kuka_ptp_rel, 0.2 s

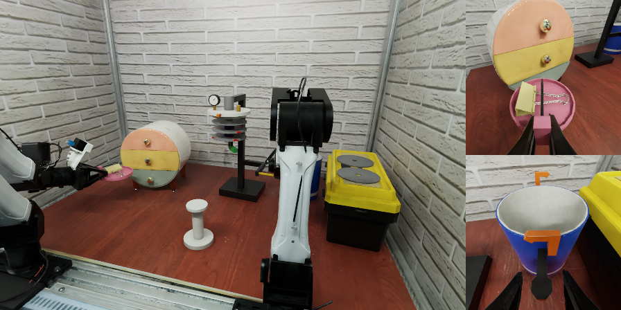R joints 5 97 47 25 16 8, 473 -310 126, 88 -20 -42, -22 -98 0, 45. L joints 32 57 9 27 55 20, 282 314 138, 88 -42 -21, -43 -90 -4, 14. Camera -350 -300 462, 92 24 -32, 25 -97 0

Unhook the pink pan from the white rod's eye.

R: GRIP(44.8)
L: PTP_REL {A1 4.28, A2 5.42, A3 -0.15, A4 4.37, A5 2.01, A6 1.64}
L: GRIP(0.0)
